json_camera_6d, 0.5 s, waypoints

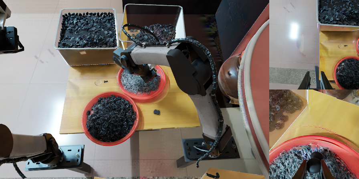R 87 -85 824, 52 1 85, 55 76 -34, 25. L -364 -129 535, -2 3 100, 100 -8 2, 20. Camera 714, 0 -50 -87
{"right": {"position": [0.087, -0.085, 0.824], "rotation": [0.654, -0.646, -0.394, 0.549, 0.763, -0.341], "gripper": 0.025}, "left": {"position": [-0.364, -0.129, 0.535], "rotation": [-0.078, -0.997, 0.025, 0.997, -0.077, 0.024], "gripper": 0.020}}

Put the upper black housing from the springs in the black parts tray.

{"right": {"position": [0.090, -0.098, 0.794], "rotation": [0.645, -0.643, -0.412, 0.553, 0.765, -0.329], "gripper": 0.000}, "left": {"position": [-0.364, -0.129, 0.535], "rotation": [-0.076, -0.997, 0.023, 0.997, -0.076, 0.023], "gripper": 0.020}}
